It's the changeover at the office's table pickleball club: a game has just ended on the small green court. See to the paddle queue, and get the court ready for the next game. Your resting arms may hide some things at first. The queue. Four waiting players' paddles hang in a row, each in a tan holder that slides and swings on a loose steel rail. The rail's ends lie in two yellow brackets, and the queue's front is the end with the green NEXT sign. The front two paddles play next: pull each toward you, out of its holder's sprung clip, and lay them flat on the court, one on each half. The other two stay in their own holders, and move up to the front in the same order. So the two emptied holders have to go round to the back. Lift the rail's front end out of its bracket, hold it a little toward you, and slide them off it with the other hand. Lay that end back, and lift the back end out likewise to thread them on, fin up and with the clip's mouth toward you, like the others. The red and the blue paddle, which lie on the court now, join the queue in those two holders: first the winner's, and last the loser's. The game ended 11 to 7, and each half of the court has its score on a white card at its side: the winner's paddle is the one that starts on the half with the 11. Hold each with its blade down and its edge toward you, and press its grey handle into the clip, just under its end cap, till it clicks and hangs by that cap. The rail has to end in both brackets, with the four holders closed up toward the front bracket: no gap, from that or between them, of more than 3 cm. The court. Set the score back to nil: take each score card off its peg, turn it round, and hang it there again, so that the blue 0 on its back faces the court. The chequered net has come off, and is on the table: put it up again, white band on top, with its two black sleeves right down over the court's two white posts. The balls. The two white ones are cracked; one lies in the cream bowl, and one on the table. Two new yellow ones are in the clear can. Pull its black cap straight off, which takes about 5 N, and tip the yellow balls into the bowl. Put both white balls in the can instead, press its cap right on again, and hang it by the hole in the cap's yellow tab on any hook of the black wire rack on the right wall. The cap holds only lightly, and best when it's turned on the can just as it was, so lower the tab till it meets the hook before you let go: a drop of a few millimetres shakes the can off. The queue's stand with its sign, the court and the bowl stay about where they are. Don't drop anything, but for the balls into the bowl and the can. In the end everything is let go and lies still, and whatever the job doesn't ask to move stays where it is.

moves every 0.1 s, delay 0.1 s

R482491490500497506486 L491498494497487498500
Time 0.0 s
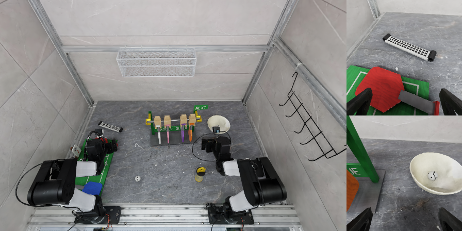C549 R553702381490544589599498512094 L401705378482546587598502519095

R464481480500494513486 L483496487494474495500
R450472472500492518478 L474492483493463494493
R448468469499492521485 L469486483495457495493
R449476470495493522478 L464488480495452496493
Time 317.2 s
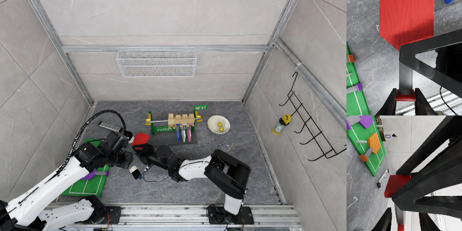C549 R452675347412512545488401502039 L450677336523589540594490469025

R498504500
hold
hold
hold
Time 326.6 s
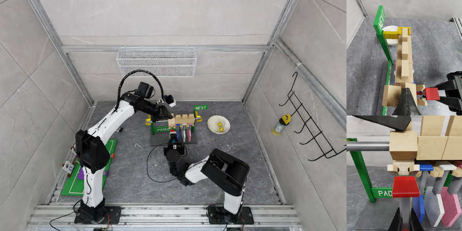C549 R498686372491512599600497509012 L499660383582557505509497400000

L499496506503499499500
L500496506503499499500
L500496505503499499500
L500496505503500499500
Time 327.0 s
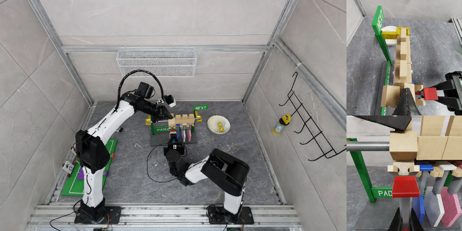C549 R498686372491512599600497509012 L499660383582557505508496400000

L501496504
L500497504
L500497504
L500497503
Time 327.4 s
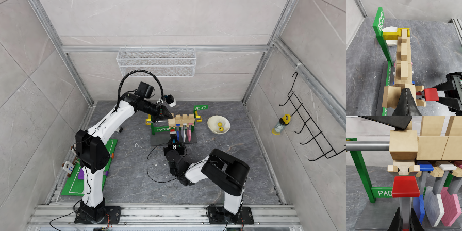C549 R498686372491512599600497509012 L499660383582556505508497400000

L500497502
L500497502
L499497502
L499499501
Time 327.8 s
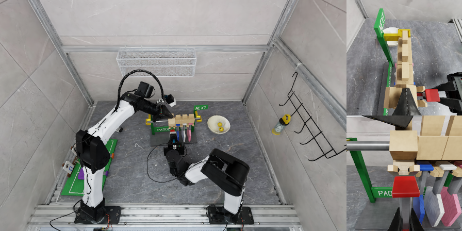C549 R498686372491512599600497509012 L500659383583556506508498400000

hold
hold
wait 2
L500498500499499500514
L500495500499499500507
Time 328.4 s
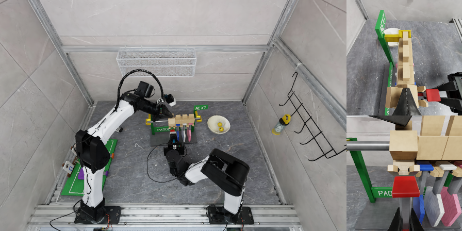C549 R498686372491512599600497509012 L499659384583556506508499400002

L500492500
L500490500
L499491498497499501500
L498495496495499501500
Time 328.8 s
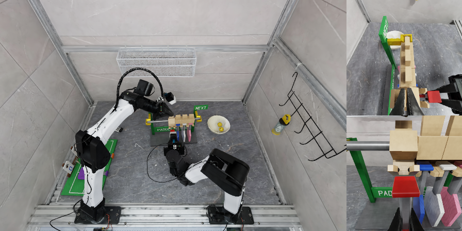C549 R498686372491512599600497509012 L500655385584554508508502400005

L497499498488499499532
L497501500482499497532
L497502503476499495517
L497503500474499495500
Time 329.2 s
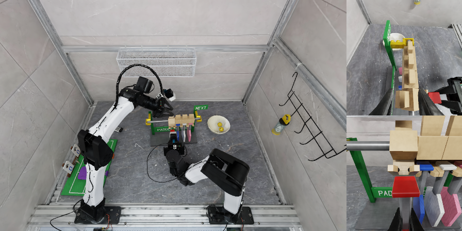C549 R498686372491512599600497509012 L500653387585553505509496400036

L499505495472500495508
L500505490471500495508
L500506490471500494505
L499507490470499494500
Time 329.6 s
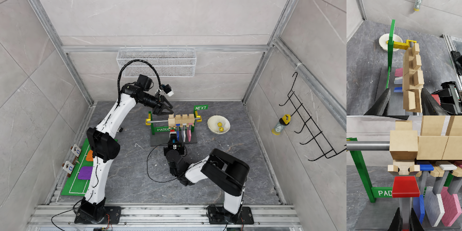C549 R498686372491512599600497509012 L500655391588548497509477403043

L499504491476500496500
L500504489482500497500
L501504487486500498500
L500506485487500499500
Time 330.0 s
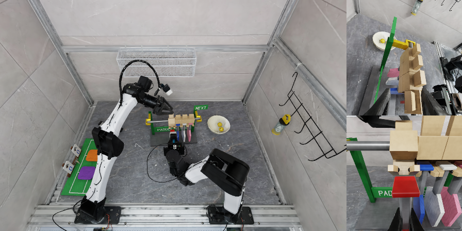C549 R498686372491512599600497509012 L499658392590543489509459409044

L501495487494500497500
L501485487499501496500
L501487486
L502487488
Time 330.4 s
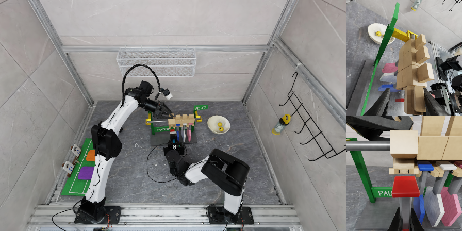C549 R498686372491512599600497509012 L499663390590542486510452413044

L501488488
L501487489
L500487489
L500487489
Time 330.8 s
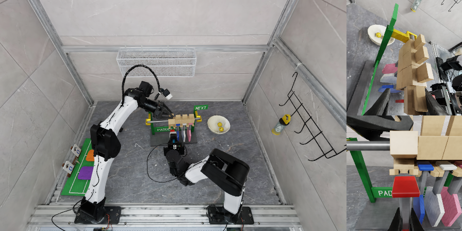C549 R498686372491512599600497509012 L499663390590541487509453412044

L500488489
L500488491
L500490493
L501494495
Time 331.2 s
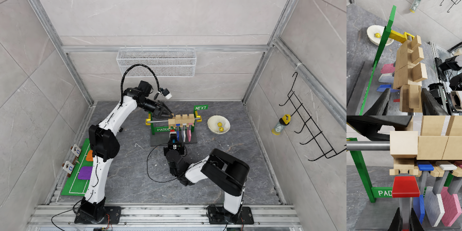C549 R498686372491512599600497509012 L499662389590541487509452413044

L501499496
L501501497
L501501498
L501501498
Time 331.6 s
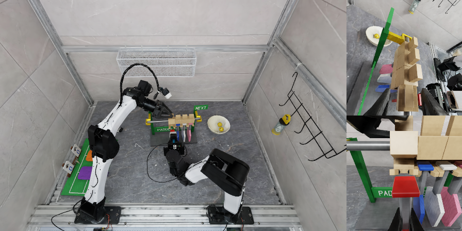C549 R498686372491512599600497509012 L499660388590541487509452413044

hold
hold
hold
hold
L500500500500500500460
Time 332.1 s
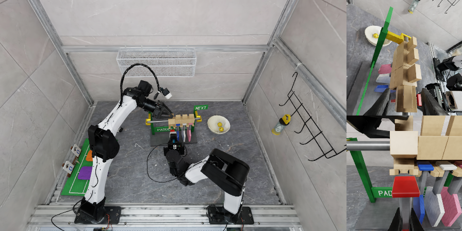C549 R498686372491512599600497509012 L499660388590541486508451413044

L500501500500500500460
L500501500500500500477
L500502501501499501491
L500501501501499501491
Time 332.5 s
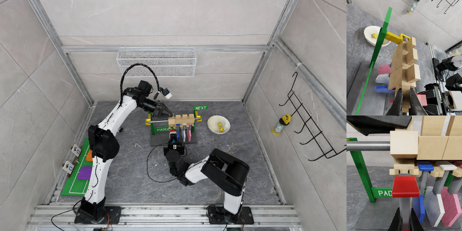C549 R498686372491512599600497509012 L499660387590540485508451413010

L500501502501499501491
L500501500510499501491
L500500498519499502491
L501500497527499503491
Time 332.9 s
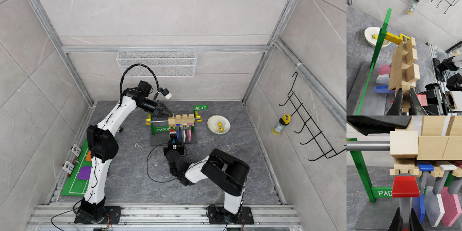C549 R498686372491512599600497509012 L499660387591540486508452413010

L503500497531500503491
R499500504 L505500496532501503491
R499500509 L505500496533501503491
R498501513 L505501499523501502491
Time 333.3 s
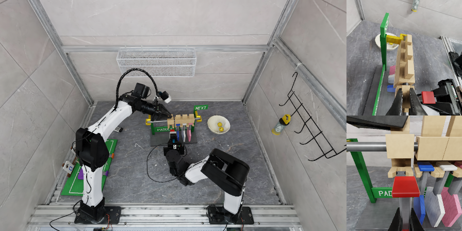C549 R498686372491512599599497510012 L498659385590544501510482402010

R499504514 L505501501514501501491
R502509512 L505502503507501501491
R503512507498501497490 L504502503505500500491
R503512504498501497490 L503502503504500500491
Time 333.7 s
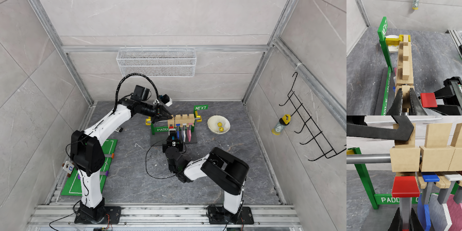C549 R496683375490510599599500510012 L499659383589545506509495401010

R503511503498501497490 L502501503503500500491
R503511503498501497490 L502501503
R503510503498501497490 L501501503
R503509503 L501501503
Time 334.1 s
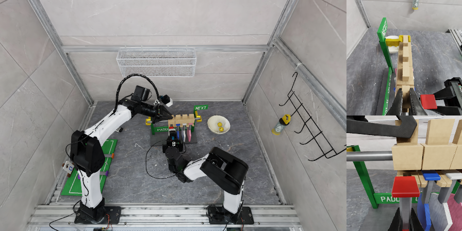C549 R496684375490511599599499510012 L499659383589545506509497400010

R502505503 L500501503
R501502501 L500501503
L500501503
L500501503
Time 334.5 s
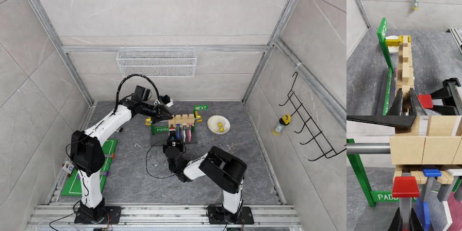C549 R497686376491513599600497509012 L499659383589545507509498400010

L500501502
L500501502
L500501502
L499500502
L500500502
L500501502
L500501502
L500501502
L499501502
L500501502
hold
L500501502
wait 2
R500500503
R501500505
R501500508
R501500511
R499499509
R498498508
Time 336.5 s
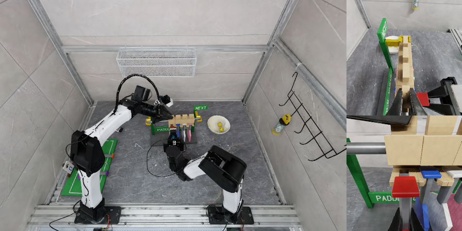C549 R498687378491513599600497509012 L499659383589545507509498400010

R497498508
R498499508
R498500510
R498501510
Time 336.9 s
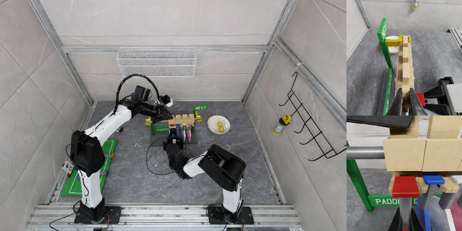C549 R497686380491512599600498509012 L499659383589545507509498400010

R498501509
R498501509
R499501509
R499501510
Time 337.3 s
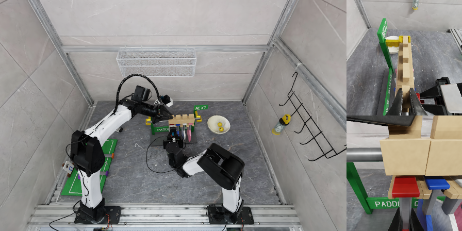C549 R497686382491512599600498509012 L499659384589545507509498400010

R499502511
R498502511
R498502509
R499501506
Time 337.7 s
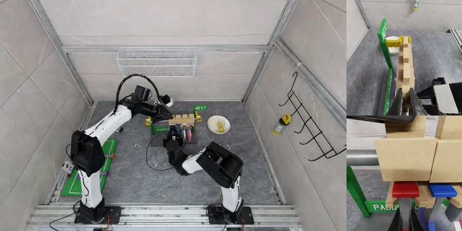C549 R497686384491512599600498509012 L500659384589545507508498400010

R499501504
R498501502
R498500502
R498501502
R499500502
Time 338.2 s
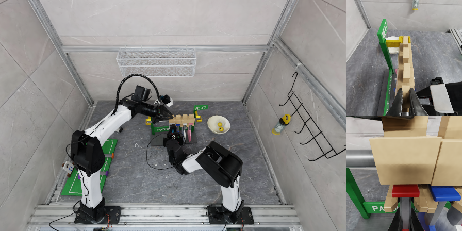C549 R497686385491512599600498509012 L500659384589545507508498400010

hold
hold
hold
hold
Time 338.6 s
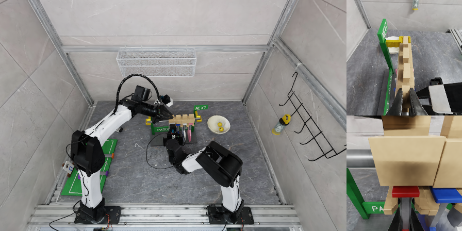C549 R497687386491513599600497509012 L500659384589545507508498400010

R500500500500500500514
R500500500501500500513
R500500500501500500511
hold
hold
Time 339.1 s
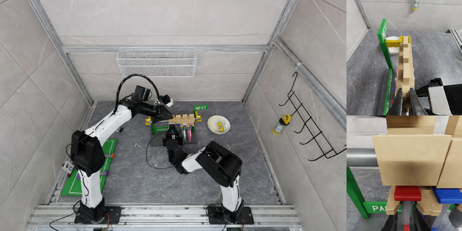C549 R496687386491513599599497510023 L500659384589545507508498400010

hold
R502497478 L499501500500499501523
R504496457 L499501500500499501523
R503495444500498497500 L488484499498498502519
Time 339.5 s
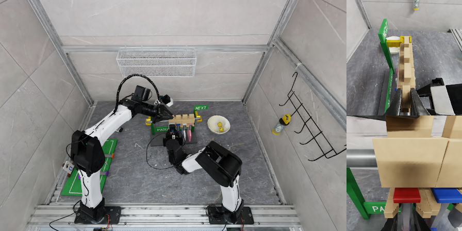C549 R497688384491513599599496510023 L500660385589545508509499400022

R499486442502495496500 L477464494495498501500
R490483459505489488500 L458462494489491504508
R483489472506483478500 L441475496481484508507
R475494480509478471506 L429493494473477511510
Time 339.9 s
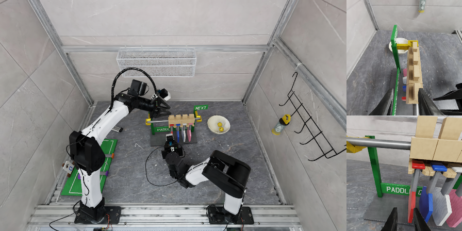C549 R494686368482512598597488520023 L494652389587547514516500401037

R467496480511473467506 L426495490470474511507
R462494478515469466506 L430496488470471511511
R459493477517467467500 L433496486471470510508
R458494476520467467505 L437501486471468510507
